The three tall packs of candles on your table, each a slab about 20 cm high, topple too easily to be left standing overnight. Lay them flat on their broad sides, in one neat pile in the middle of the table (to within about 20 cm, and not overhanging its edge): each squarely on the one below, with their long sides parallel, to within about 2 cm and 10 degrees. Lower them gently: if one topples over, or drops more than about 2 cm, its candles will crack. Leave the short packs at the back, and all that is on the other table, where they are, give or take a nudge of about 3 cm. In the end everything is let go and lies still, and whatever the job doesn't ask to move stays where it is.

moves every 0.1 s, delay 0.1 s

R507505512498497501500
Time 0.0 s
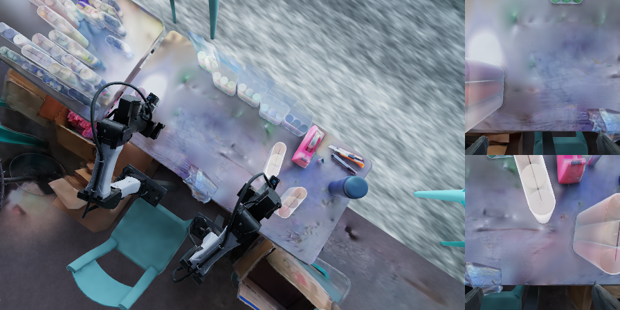C583 R517780247524590536581502441092 L418781317526590535582498443092

R513509525496494501500
R519511535495492501500
R522508539496491500500
R523504539498490498500
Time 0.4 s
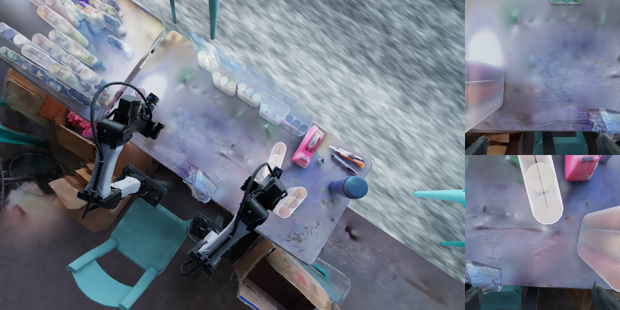C583 R520786255517593531584503445092 L418781317526590535582498443092

R522503538498490498500
R521506538498490498500
R521509537497490498500
R518510534497490499500
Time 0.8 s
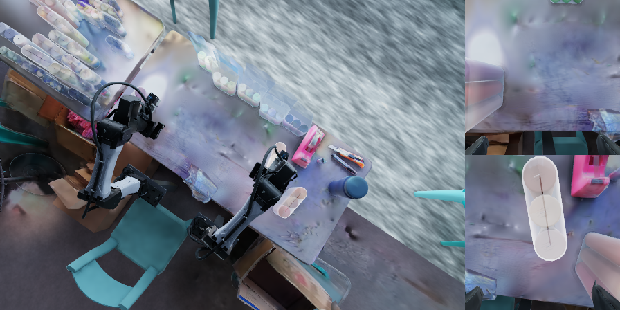C583 R528790267513595529588502453092 L418781317526590535582498443092

R513506524498492498500
R511504520499493498500
R510502517499494498500
R510503517499495498500
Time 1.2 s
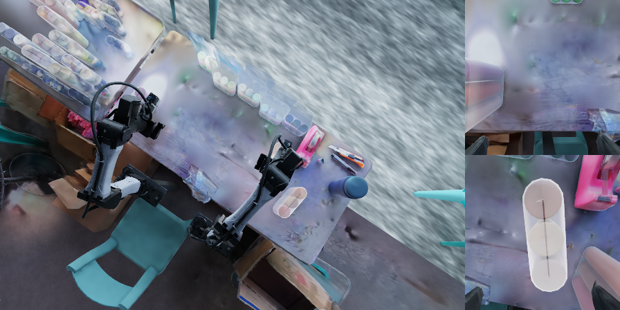C583 R532794275510596527591502459092 L418781317526590535582498443092

R508505516498495499500
R506504513499495499500
R506502512500496498500
R505500510500496498500
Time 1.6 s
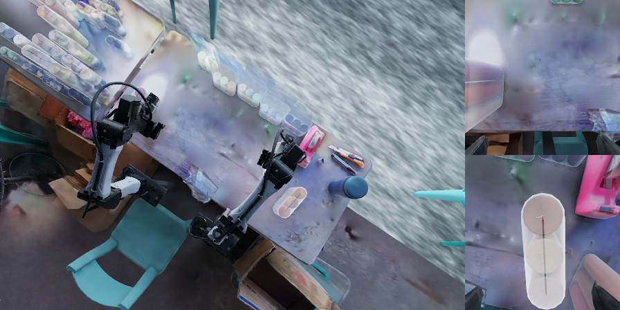C583 R534797279508597525593502463092 L418781317526590535582498443092

R505500511500497498500
R505502511499497499500
R505502510499497499500
R504501508500497499500
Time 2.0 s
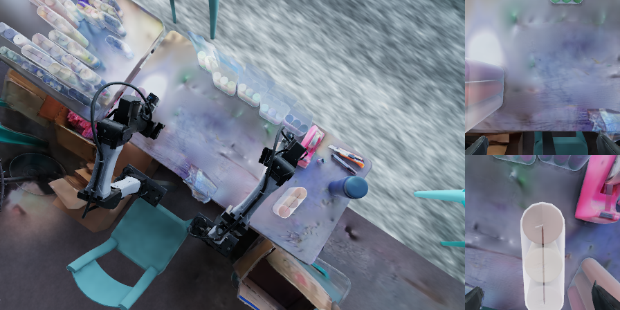C583 R536798281508597524593502464092 L418781317526590535582498443092

R503499505
R501497504
R501497504
R501497504
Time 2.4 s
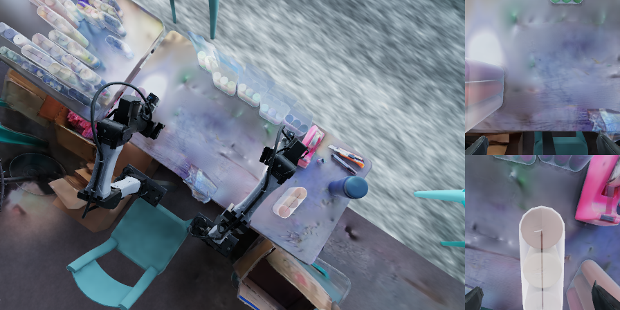C583 R536799282507597524594502465092 L418781317526590535582498443092

R501497503
R501498503
hold
hold
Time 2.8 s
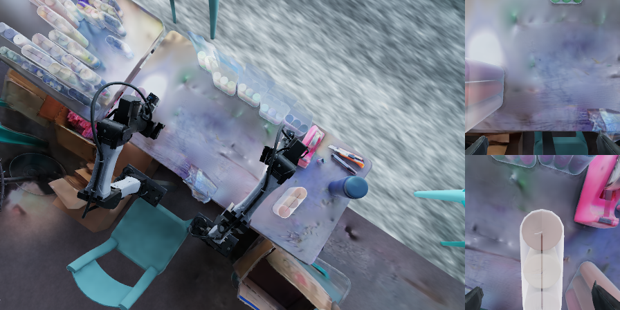C583 R536798283508597525594501466092 L418781317526590535582498443092

hold
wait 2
R499514498494500501500
R499528496489500503500
R499537496486501505500
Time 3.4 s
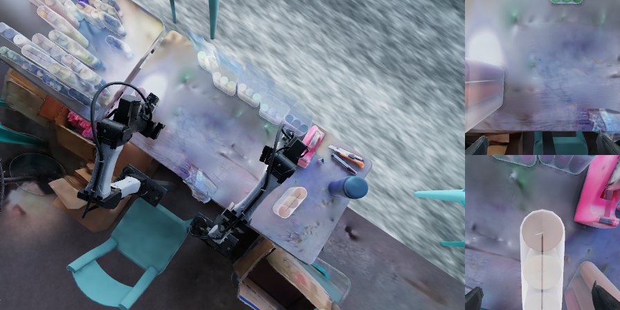C583 R536799283507597522594500467092 L418781317526590535582498443092

R499537495486501505500
R500531495488501504500
R500518496493501502500
R500514497494502501500
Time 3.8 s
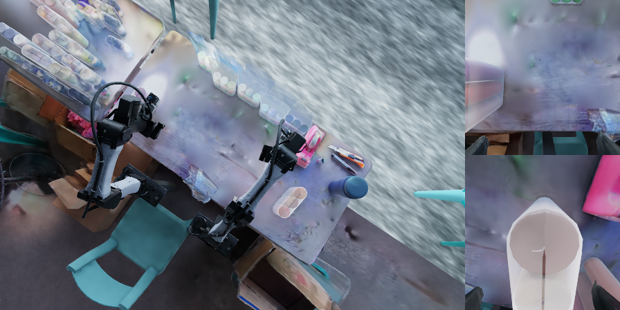C583 R536810282502600509595501468092 L418781317526590535582498443092

R500513497495502501500
R499515498495502501500
R499515497495502502500
R498515496494502502500
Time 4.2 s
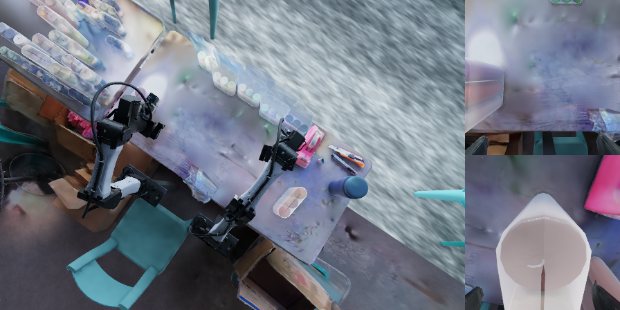C583 R536813282502600505595500468092 L418781317526590535582498443092

R498516496494502503500
R499516497495502502500
R499513497496502502500
R499509497497502501500
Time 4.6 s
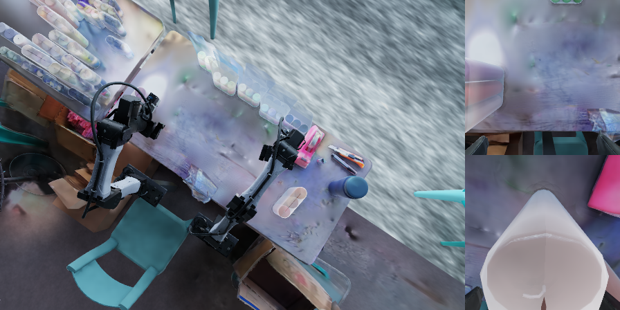C583 R536817282501600501595500468092 L418781317526590535582498443092

R498508497497502502500
R498508497497502502500
R498507497497502501500
R499505498
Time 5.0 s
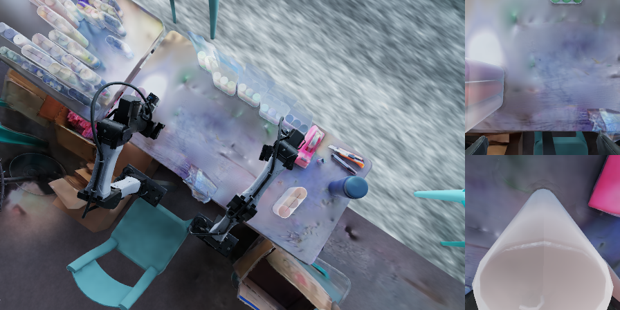C583 R536818282500600500595500468092 L418781317526590535582498443092

R499504498
R499504497
R499504497
R499504498
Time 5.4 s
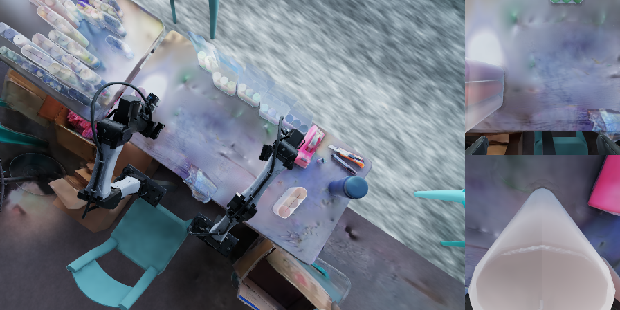C583 R536818282500600499594499467092 L418781317526590535582498443092

hold
hold
hold
R500501499500500501460
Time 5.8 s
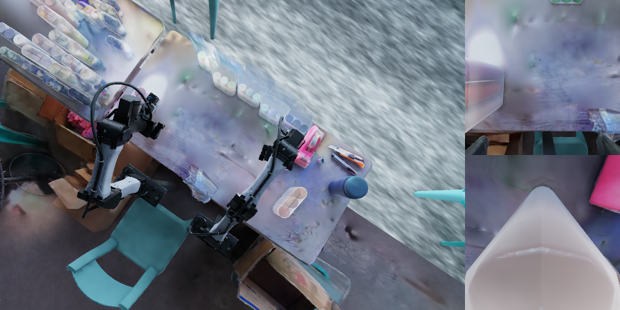C583 R536818282500600499594500467092 L418781317526590535582498443092

R500501499500500501460
R500501500500500501460
R500500500500500501460
R499500500501500501460
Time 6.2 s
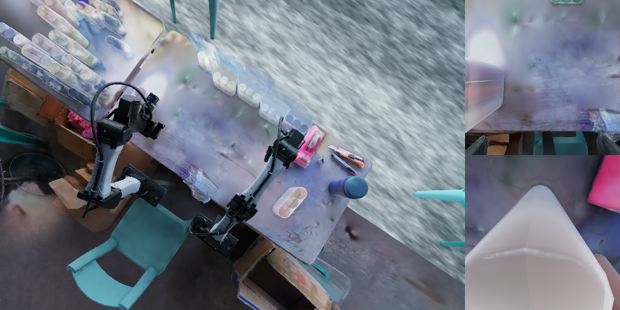C583 R536819281501600498594498467048 L418782317526590535582498443092

R499500501501500501460
R498500501501500501460
R496489498504500500490 L489504509498500501500
R493478495507500499490 L478509519497501503500
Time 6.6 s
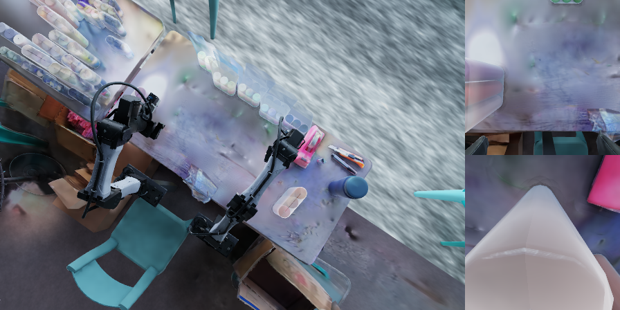C583 R536819281501600498594498467048 L417782317526590535582498443092

R490469492509500498490 L472512525495502504500
R489466493510505499490 L474511527496505503500
R489462495511510499490 L475506528498507502500
R490459497512514498490 L475504527499507502500
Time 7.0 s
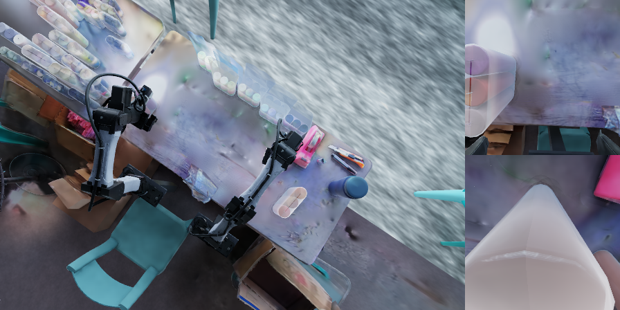C583 R534819279499600497594500466048 L407788325520594528585498447092

R490456499513517498490 L475506527499507502500
R489452499514519497490 L475508528498507502500
R489449498514519496490 L475510527498507502500
R489448498515519497490 L475512527498507502500
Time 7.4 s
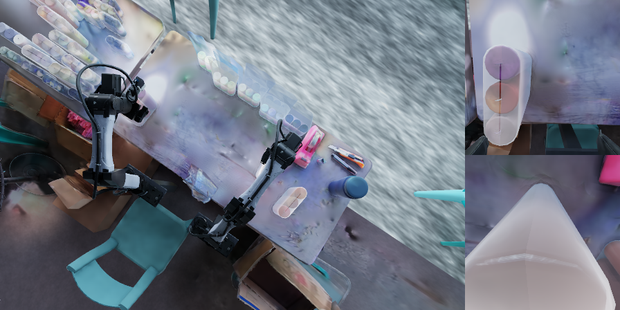C583 R531818278495600498588504452048 L397793334516596522584498445092

R489447500515519497490 L475513527499506502500
R489448501515519498490 L475514527499506502500
R488449502516521500490 L484507519500505502500
R487450504517522502490 L492500512502504501500
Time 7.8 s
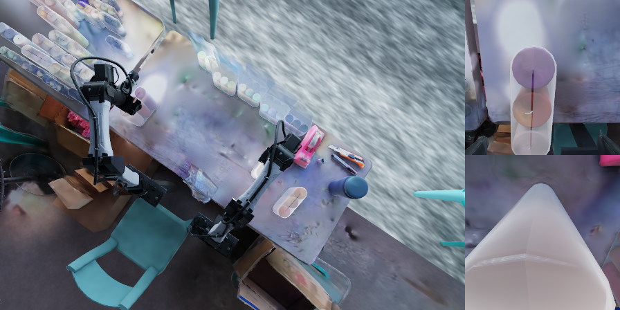C583 R529816278492600501577507437048 L389799341514598516582497443092

R486450504517524504490 L498494508504503501500
R485450505518525505490 L498492507504502500500
R484451505519526505490 L498492506504502500500
R483452507521526505490 L498492506504502500500
